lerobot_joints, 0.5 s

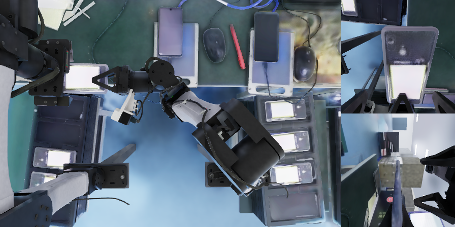R joints 41 118 51 66 -49 -92, 283 181 144, 2 100 0, 0 0 100, 9. L joints 2 93 93 -90 1 -88, 279 237 195, -1 -1 -100, 100 -2 -1, 92. Camera 177 1 705, 3 -2 -100, -1 -100 2
{"right_j1.pos": 40.7, "right_j2.pos": 118.3, "right_j3.pos": 51.4, "right_j4.pos": 66.2, "right_j5.pos": -48.7, "right_j6.pos": -91.8, "right_grip.pos": 10, "left_j1.pos": 1.6, "left_j2.pos": 93.0, "left_j3.pos": 92.9, "left_j4.pos": -90.1, "left_j5.pos": 1.3, "left_j6.pos": -87.6, "left_grip.pos": 100}

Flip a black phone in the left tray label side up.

{"right_j1.pos": 40.7, "right_j2.pos": 118.4, "right_j3.pos": 51.5, "right_j4.pos": 65.4, "right_j5.pos": -48.8, "right_j6.pos": -91.3, "right_grip.pos": 0, "left_j1.pos": 1.5, "left_j2.pos": 95.4, "left_j3.pos": 88.9, "left_j4.pos": -84.1, "left_j5.pos": 0.8, "left_j6.pos": -86.4, "left_grip.pos": 100}
